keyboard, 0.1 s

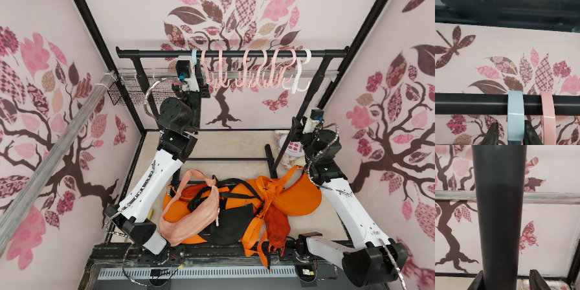R 327 484 524, -4 -4 100, 100 -1 4, 34. L -70 251 507, 4 -51 86, 100 -3 -7, 23. Camera 906, 0 78 63, 100 0 0

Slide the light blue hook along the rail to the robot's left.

R> x1 L> x1
